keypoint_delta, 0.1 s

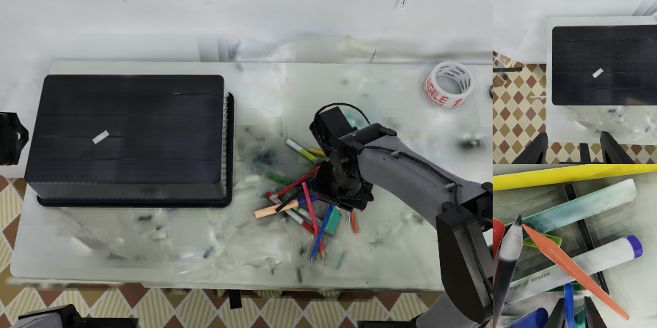R 173 854 257, 1 100 -2, 92 -2 -39, 19. L -351 567 267, 0 88 47, 100 1 -2, 53. Camera 877, -1 93 37, 100 1 0

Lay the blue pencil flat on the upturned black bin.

R499498503516499493482501508 L526520530517493499531487532
